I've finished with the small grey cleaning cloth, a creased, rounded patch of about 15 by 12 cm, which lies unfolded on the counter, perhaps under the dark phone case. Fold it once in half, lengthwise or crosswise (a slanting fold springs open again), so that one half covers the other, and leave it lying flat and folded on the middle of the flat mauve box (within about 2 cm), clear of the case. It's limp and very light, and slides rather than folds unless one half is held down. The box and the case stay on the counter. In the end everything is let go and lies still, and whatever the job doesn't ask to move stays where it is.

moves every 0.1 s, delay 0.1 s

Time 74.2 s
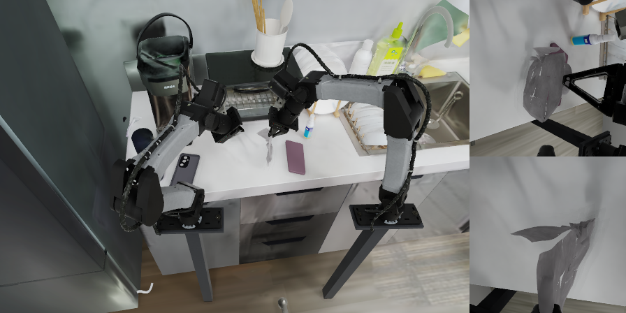C551 R530695433460591509591540494009 L507677421558569544572432512000

R521487501501497508500 L528515519503483483500
R520489500501497506500 L528513520504483483500
R520491498501498504500 L528514520503484484500
R516493496501498502500 L524511519504485485500
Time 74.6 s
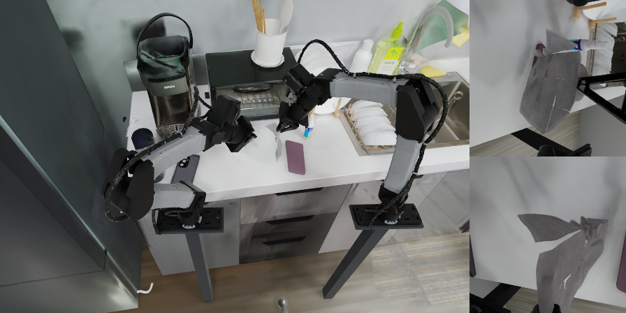C551 R537692436454588509588546494009 L517685422562561549561423519000

R511494494 L519506519504486486500
R508496494 L515501516505488487500
R509498493 L512499515505489489500
R509498493 L509500512504491491500
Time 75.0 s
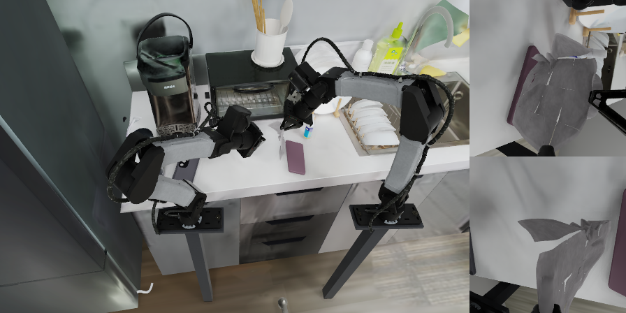C551 R539691436453588510588547496009 L524691425564555554551418524000

R508497493 L506502510503492493500
R507497493 L504502508503493495500
R506498493 L503504506503493495500
R506498492 L503505505502494496500
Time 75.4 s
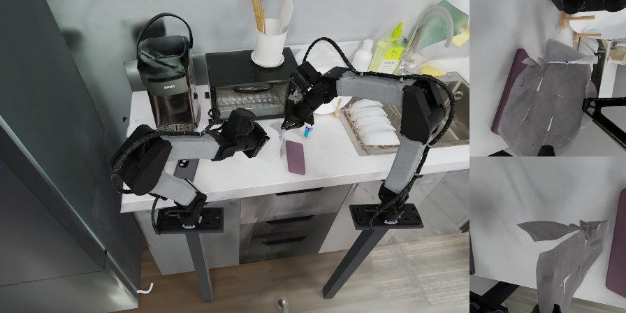C551 R540690437453588510588548496009 L528691427565551557545414525000

R506498492 L502507505502494496500
R506499492 L500504505502494497500
R504498494 L498503504502495498500
R502499496 L496501504501496499500
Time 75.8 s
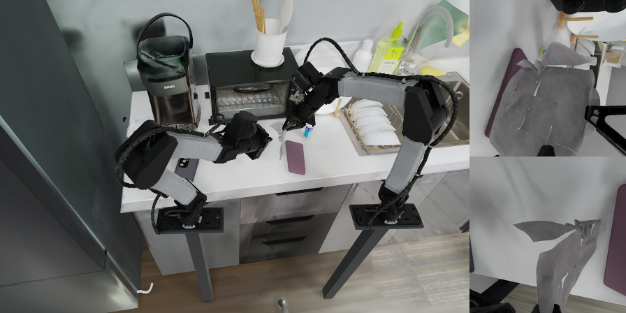C551 R541690435453588510588548496009 L530692427565548559542413525000

R501501498 L495502503501496500500
R501502499 L495504503501496500500
L495504503501497500500
L496504502
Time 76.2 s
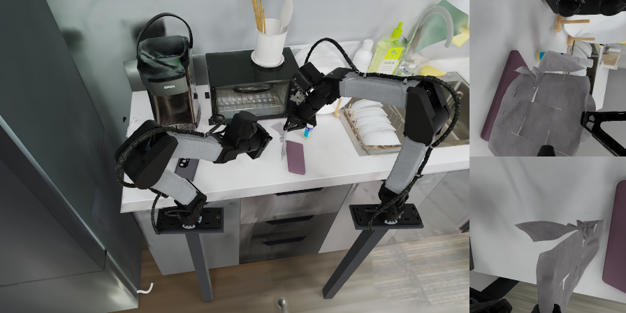C551 R541690435453588509588548496009 L529692428565547560541412525000

L497503501
hold
hold
hold
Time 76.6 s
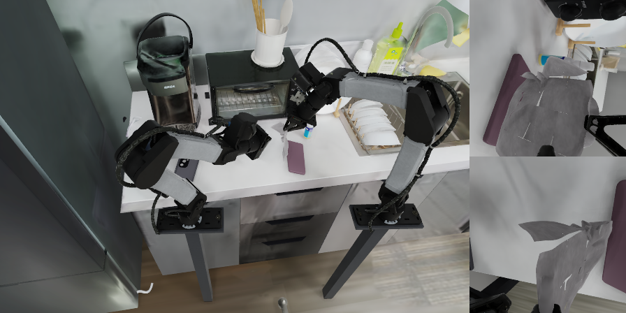C551 R541690435453588509588548496009 L529693428564547561540412525000

hold
hold
hold
hold
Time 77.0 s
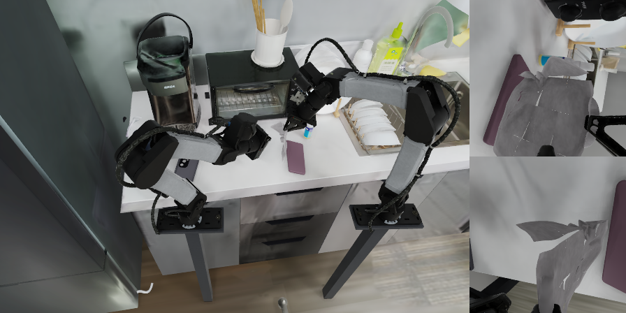C551 R541690435453588509588548496009 L529693428563547561540412525000

hold
hold
hold
hold
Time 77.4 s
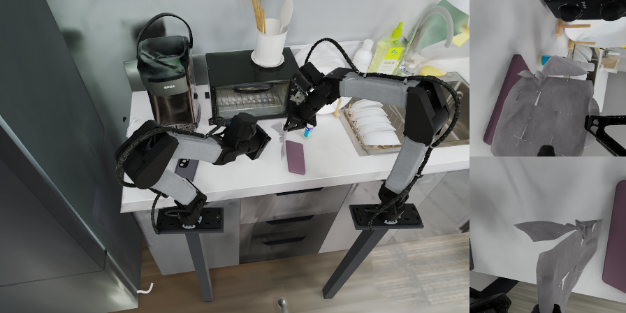C551 R541690435453588509588548496009 L529693428563547561540412525000

hold
hold
hold
hold
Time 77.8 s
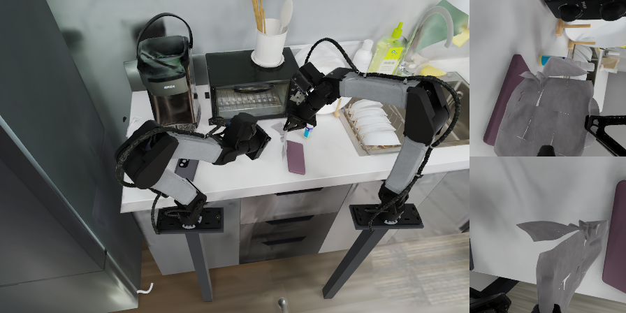C551 R541690435453588509588548496009 L529693428563547561540412525000

hold
hold
hold
hold
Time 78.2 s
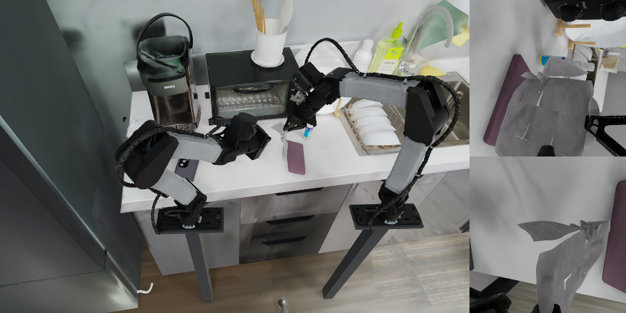C551 R541690435453588509588548496009 L529693428563547561540412525000

hold
hold
hold
hold
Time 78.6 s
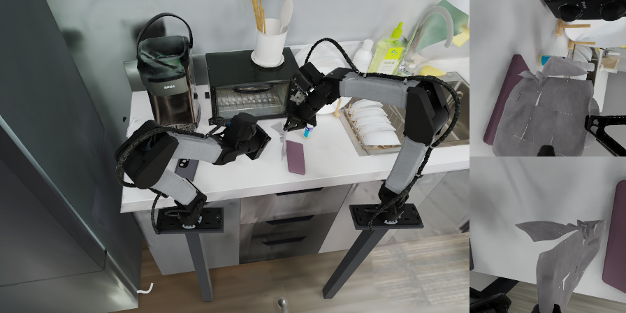C551 R541690435453588509588548496009 L529693428563547561540412525000

hold
hold
hold
hold
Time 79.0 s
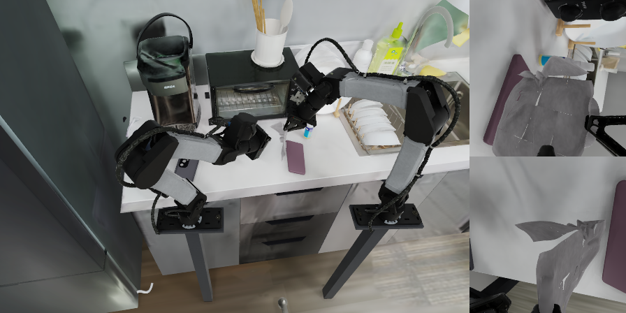C551 R541690435453588509588548496009 L529693428563547561540412525000

hold
hold
hold
hold
hold
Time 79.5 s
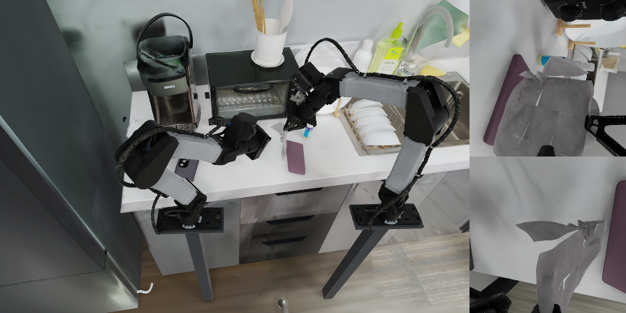C551 R541690435453588509588548496009 L529693428563547561540412525000

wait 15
L503501502
L505502504
L512505510
L518505515
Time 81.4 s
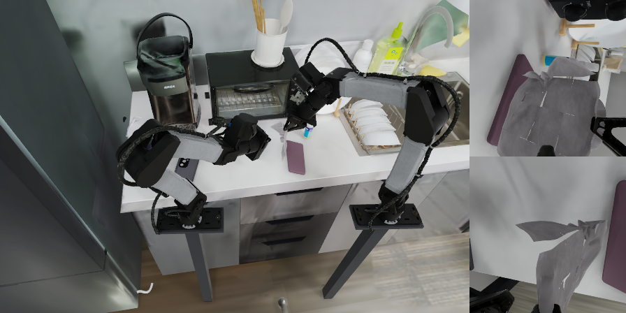C551 R541690435453588509588548496009 L529695428563549561542413527000

L524501520502500497500
L528493522504500495500
L527488524505500494500
L525487524505500494500
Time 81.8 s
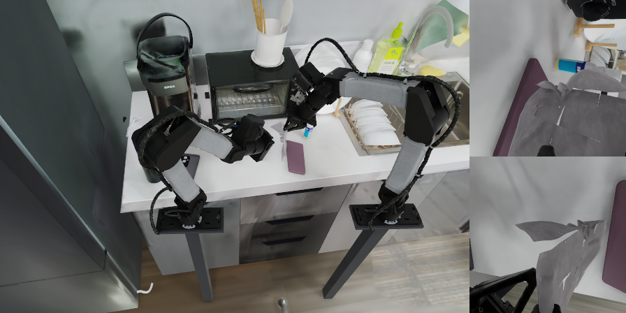C551 R541690435453588509588548496009 L533702432561553559545416529000

L520486524505499495500
L516486524504500495500
L512486524504500496500
L509488525503500496500
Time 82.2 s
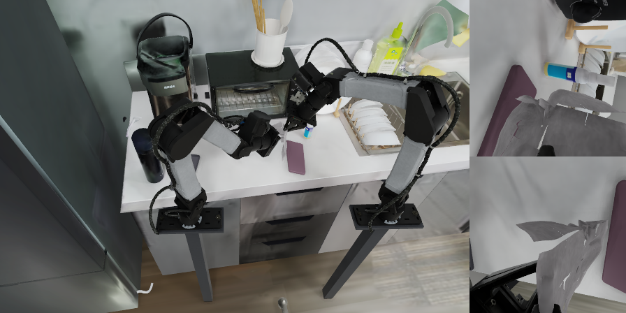C551 R541690435453588509588548496009 L539701438562551560543414528000

L508490524503500497500
L509490523503501497500
L510490521503501497500
L511490519503501497500
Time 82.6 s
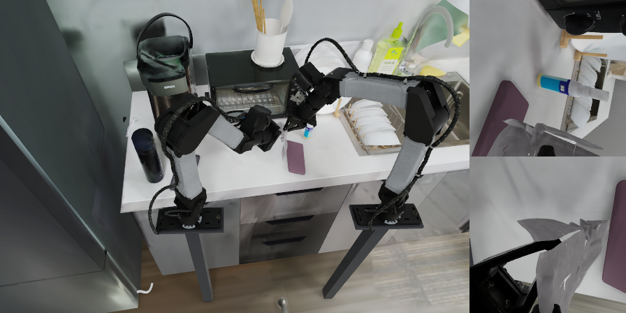C551 R541690435453588509588548496009 L540701443562550560543414528000

L510490516503501498500
L511490514503500498500
L510491513502500498500
L510492512
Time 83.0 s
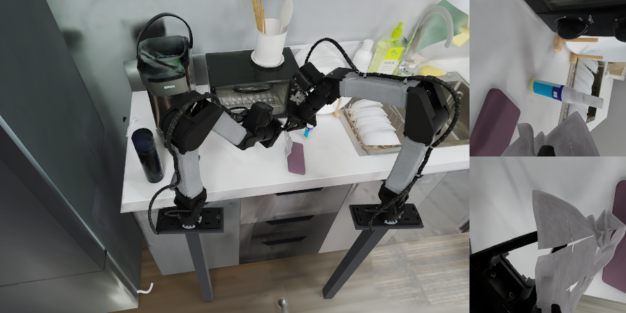C551 R542690435453588509588548496009 L542700446562550560542414527000

L509493510
R498499499 L509492510
R498499498 L509492509502500498500
R497499498 L509491509502500497500
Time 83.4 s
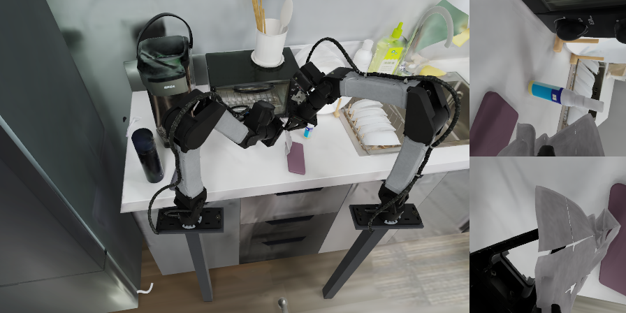C551 R543690436454588510588547495009 L543700447562550560543414528000

R497499498 L508490508503500497500
R496498498 L508489508503500497500
R497498499 L508489507503500497500
R497498499 L507489508503500497500
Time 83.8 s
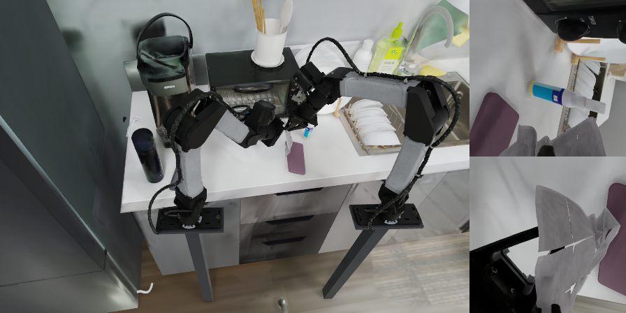C551 R543690435454588510588546495009 L543701448562551560543414528000

R496498499 L507489507503500497500
R496498499 L506489506503500497500
R496498499 L505489504503500497500
R496498499 L504490503502500497500
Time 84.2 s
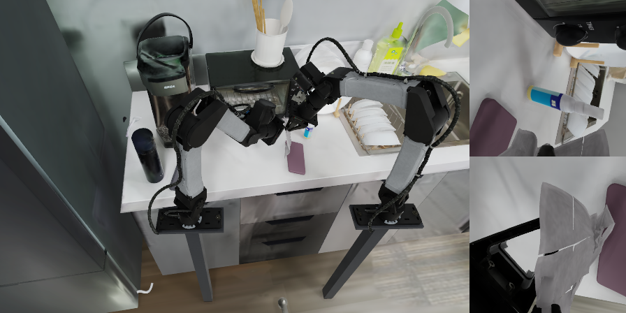C551 R543691436455589510589546495009 L543700449561551561543414528000

R496498499 L504491502502500497500
R496498499 L504492502502501497500
R496498499 L504492502502501497500
R496498499 L504492501502501497500
R497498499 L504492501502501497500
R497499498 L504493501
R497499498 L504493501
R497499498 L504493500
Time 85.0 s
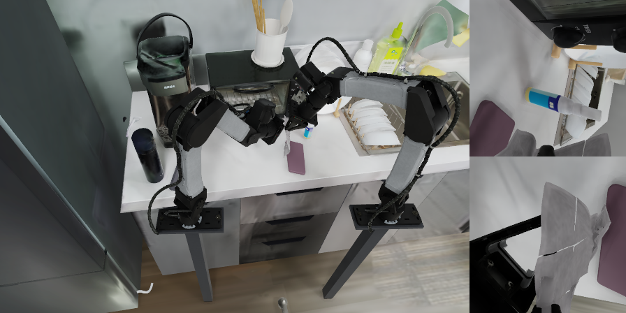C551 R543690436454588510589546495009 L543700450561550561543414528000

R497499498 L504493500
R497499498 L504493500
R497499498 L504493500
R497499498 L504493500
R497499498 L504493500
R497499498 L504494500
R497499498 L504494500
R497499498 L499494501
R497499498 L495494501
R497500498 L483494498
R498501497 L471494493
R500502496 L462493481
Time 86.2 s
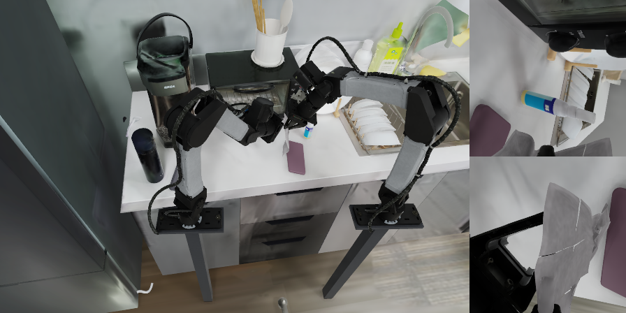C551 R541689436452587511587549496009 L542698451562547562540412526000

R504504498 L458495473
R510506503500502496500 L459506469497501504500
R513506507501504495500 L460518468493501507500
R513506507501504495500 L460531470490499510500
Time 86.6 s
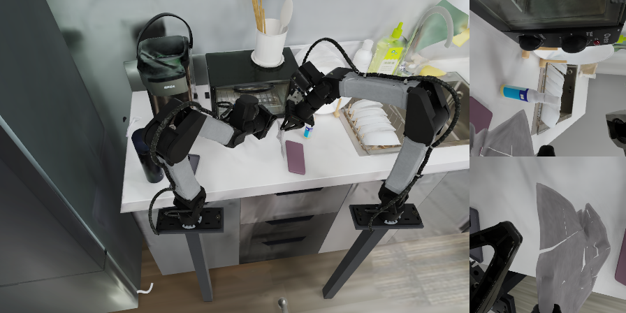C551 R538688433448585507585552498009 L534686446568535565532407517000

R511506505501503495500 L462538471488499512500
R510505504500502496500 L465541473487499513500
R507504502500502497500 L468543475487499513500
R504503501 L472545478487499512500
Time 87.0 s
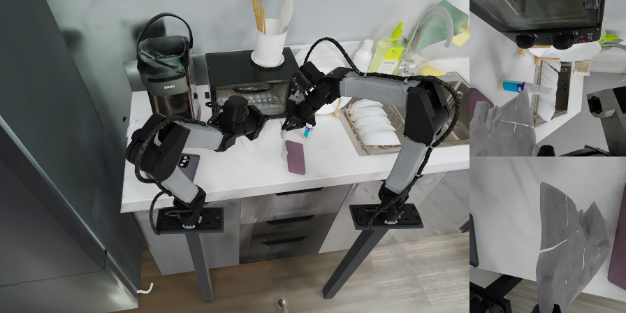C551 R541689435451587509587549497009 L527682442568533565531406515000

R501502499 L474547479487499512500
R500502499 L475547481487498512500
R500502499 L476545481487498512500
R500501498 L476542482487498511500
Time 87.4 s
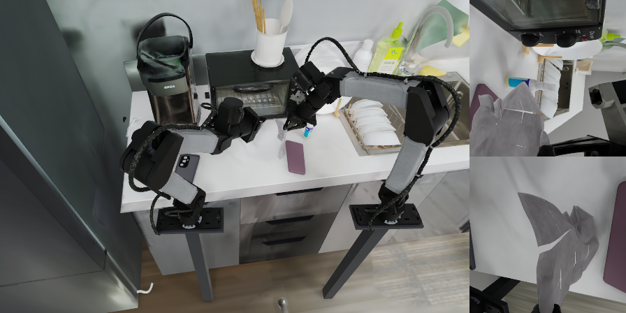C551 R541690435452587509588548496009 L524682439568534565532406515000

R500501499 L476542482487498511500
L476545483487498511500
L479546484487499512500
L482547485487499512500
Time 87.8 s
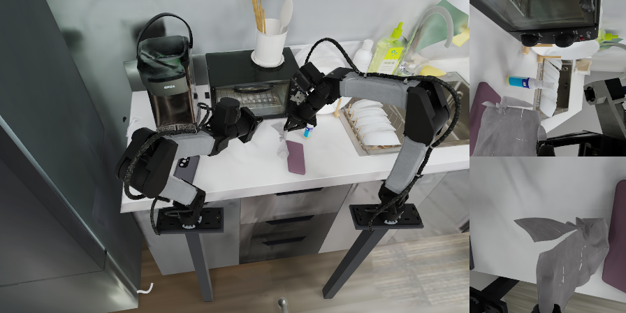C551 R542690435453588509588548496009 L522681438568534565532406515000

L484546486487498511500
L484544487488498511500
L484544487488498510500
L484544487488498510500
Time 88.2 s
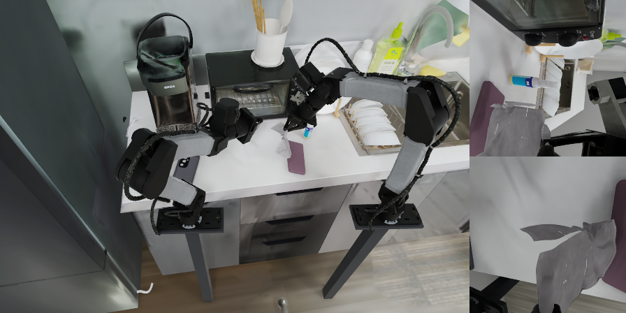C551 R542690435453588509588548496009 L521682437568535564533407516000

L486539489489498510500
L489527492491498507500
L493516495494499505500
L495511497496499503500
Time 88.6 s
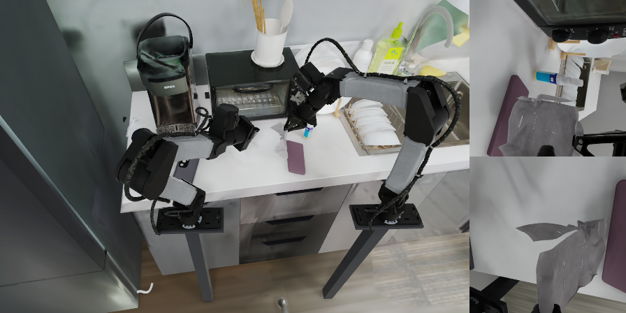C551 R542690435453588509588548496009 L519690435565544561539411523000

L497507498498499502500
L498504499
hold
hold
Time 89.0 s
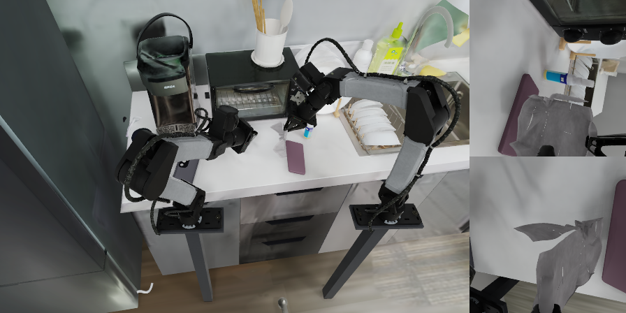C551 R542690435453588509588548496009 L518693434564548561541412526000

L501498501
L501498501
L501498501
L501498501
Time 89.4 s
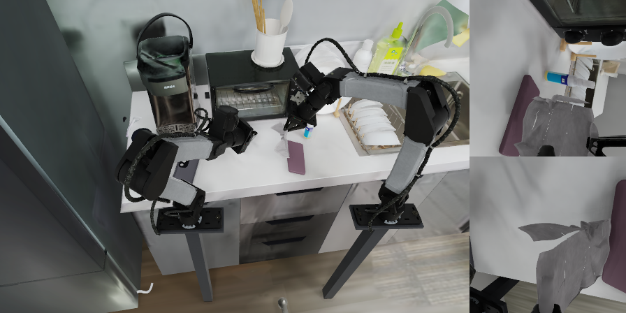C551 R542690435453588509588548496009 L517693434563548561541413526000

L501498501
L501498501
L501498501
L501498501
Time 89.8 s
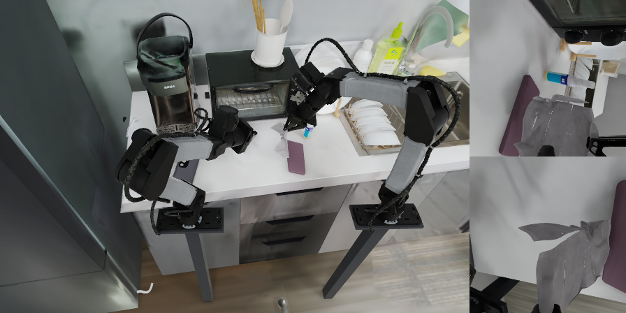C551 R541690435452588509588548496009 L517693434563548561541412526000

L501498500
hold
hold
hold
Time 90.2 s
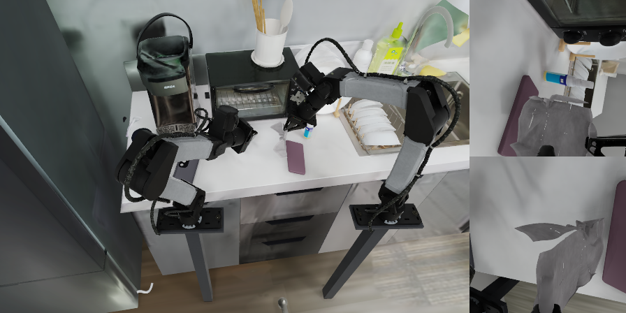C551 R541690435452588509588548496009 L518692434563547561540412526000

hold
hold
hold
hold
